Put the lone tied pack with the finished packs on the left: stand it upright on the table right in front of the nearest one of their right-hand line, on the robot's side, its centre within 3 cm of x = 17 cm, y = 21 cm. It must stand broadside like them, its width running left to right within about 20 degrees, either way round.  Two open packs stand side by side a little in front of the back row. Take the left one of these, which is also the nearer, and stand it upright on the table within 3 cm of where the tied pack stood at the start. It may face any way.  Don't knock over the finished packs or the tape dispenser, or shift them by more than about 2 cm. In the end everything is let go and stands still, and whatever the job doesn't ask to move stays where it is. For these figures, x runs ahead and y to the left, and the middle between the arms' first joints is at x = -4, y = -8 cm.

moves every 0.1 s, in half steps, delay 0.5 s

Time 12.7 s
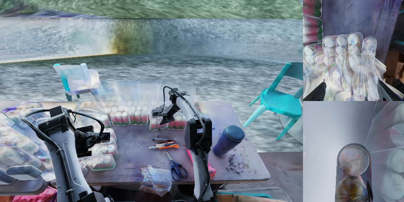C546 R514687382446584496470485594043 L438649323516594529515527405074

R458388513513508506490
R423406503509512507490
R397434489503514506490
R387458468497516506490
R392466457493518505490
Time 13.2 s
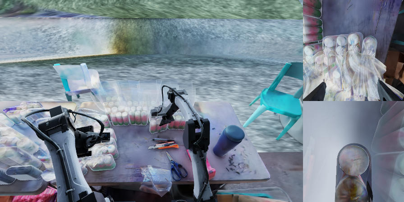C546 R513685380449585489469494595043 L438649323516594529515527405074

R417458434492522503490
R435430422497524506490
R449406409505524509490
R456392400507522511490
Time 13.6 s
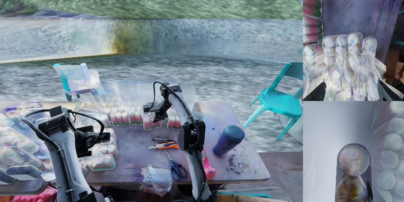C546 R504677379450586492472493596043 L438649323516594529515527405074

R469402393505520511490
R479418393503520510490
R508436398505516511490
R532446401507512511490
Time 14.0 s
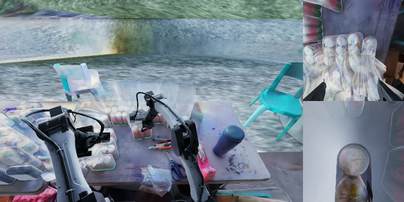C546 R485686366454588486478504598043 L438649323516594529515527405074

R540448418510510513490
R536448434512506514490
R519458458512504514490
R509470475512502514490
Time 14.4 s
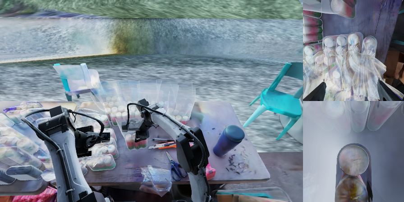C546 R480682346454588487485506599043 L438649323516594529515527405074

R500484496510502513490
R498492504510502513490
R494492513510500513490
R494496515511500511490
